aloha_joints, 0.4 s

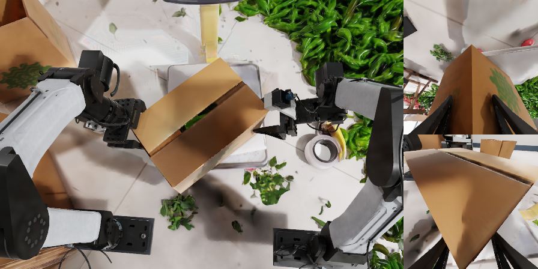R joints -1 116 59 -38 -66 -97, 307 -97 227, -3 91 -41, 100 4 0, 69. L joints 1 91 55 -58 24 -84, 242 186 245, -6 -40 -91, 100 -9 -2, 68. Camera 52 -1 905, 28 6 -96, 7 -100 -4
[0.013, 1.584, 0.952, -1.011, 0.419, -1.459, 0.72, -0.012, 2.026, 1.026, -0.671, -1.144, -1.687, 0.72]

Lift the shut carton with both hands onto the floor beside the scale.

[-0.015, 1.593, 0.935, -0.920, 0.551, -1.474, 0.67, 0.026, 2.035, 1.008, -0.667, -1.201, -1.662, 0.67]
